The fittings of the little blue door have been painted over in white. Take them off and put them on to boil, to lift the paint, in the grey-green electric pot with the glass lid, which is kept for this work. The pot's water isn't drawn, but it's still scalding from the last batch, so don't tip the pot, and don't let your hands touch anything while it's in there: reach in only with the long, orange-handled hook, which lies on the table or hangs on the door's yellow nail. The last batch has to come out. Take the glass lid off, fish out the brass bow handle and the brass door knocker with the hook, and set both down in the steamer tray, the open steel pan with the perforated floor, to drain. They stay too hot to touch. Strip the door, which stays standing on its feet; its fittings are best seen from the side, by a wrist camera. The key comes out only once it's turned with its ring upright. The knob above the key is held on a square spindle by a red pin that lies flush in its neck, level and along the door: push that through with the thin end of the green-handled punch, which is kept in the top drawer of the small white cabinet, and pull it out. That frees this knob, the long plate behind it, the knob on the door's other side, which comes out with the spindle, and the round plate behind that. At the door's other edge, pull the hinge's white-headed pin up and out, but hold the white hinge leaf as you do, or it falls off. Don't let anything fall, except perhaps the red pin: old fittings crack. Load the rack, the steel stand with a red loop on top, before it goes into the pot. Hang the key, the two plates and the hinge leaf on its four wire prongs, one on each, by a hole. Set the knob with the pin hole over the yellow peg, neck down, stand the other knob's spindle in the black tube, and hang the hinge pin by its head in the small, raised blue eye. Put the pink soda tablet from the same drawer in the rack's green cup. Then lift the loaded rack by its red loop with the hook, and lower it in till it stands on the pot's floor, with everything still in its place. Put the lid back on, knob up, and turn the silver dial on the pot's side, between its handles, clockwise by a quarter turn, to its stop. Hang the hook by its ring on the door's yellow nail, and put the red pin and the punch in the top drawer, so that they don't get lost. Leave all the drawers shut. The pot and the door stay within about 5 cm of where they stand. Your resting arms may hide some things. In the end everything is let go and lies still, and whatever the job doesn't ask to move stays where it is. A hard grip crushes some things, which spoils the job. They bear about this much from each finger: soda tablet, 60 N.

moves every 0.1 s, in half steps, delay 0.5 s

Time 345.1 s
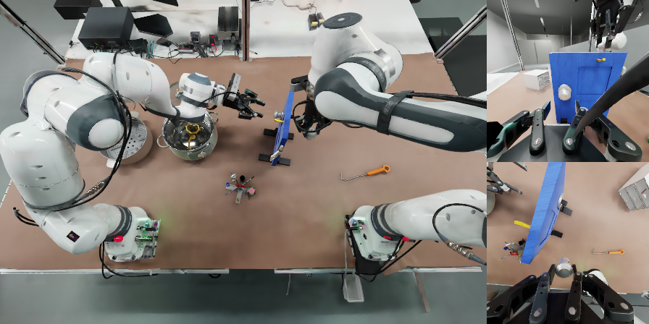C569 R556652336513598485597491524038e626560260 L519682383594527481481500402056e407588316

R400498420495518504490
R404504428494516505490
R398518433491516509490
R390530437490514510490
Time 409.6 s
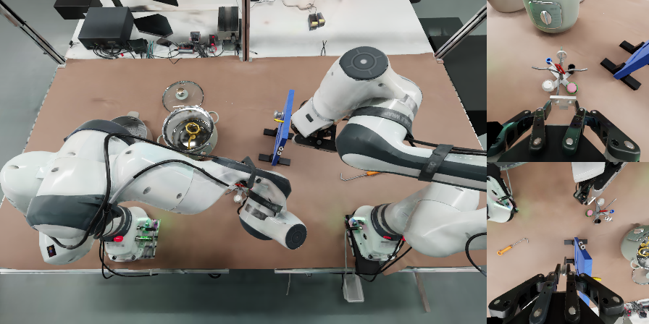C569 R549650333503599514402500519014e646561256 L509713288475588540581497558052e429584279

L496506509
L493508513
L493510517
L492510519
L493510520e497496490
L493510520e498496489
L494510518
L494508515
L493510513
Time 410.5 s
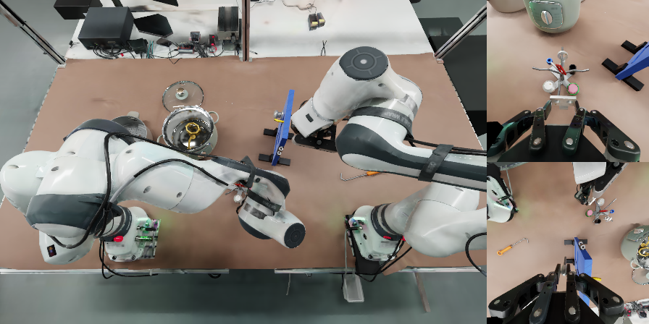C569 R549650333503599514402500519014e646561256 L507714289474588539581498558052e429583280

L496506509
L500504507
L501500506
L502498504
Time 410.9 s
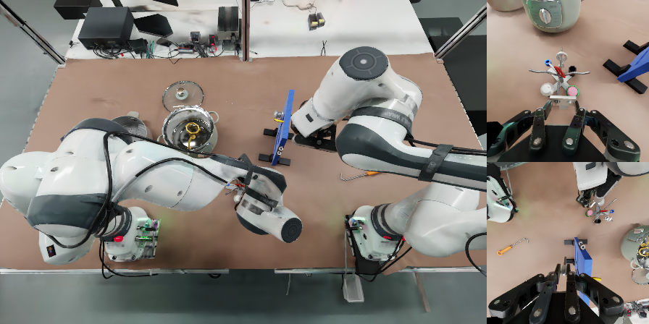C569 R549650333503599514402500519014e646561256 L506715291474589539581498559052e428583280

L502498504
L502498504
L502500504
L502500504
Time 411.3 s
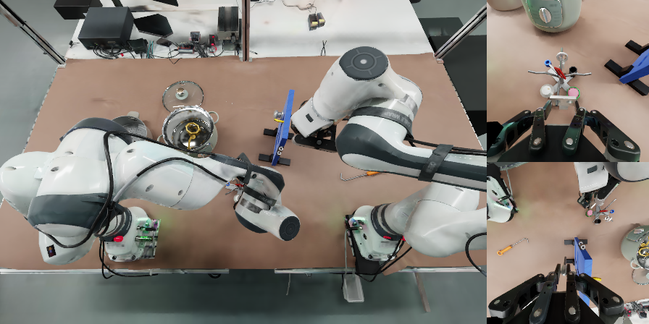C569 R549650333503599514402500519014e646561256 L505717292474589539581498559052e428583280

hold
hold
hold
hold
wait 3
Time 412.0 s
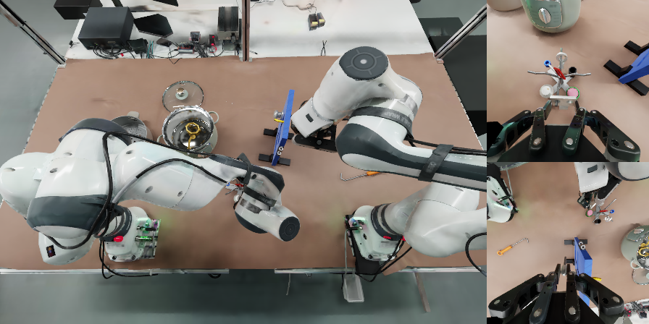C569 R550650333503599514402500519014e646561256 L505716292474588539581498558052e428583279

L502500501500500500514
L502500501500500500509
L502500501500500500509
hold
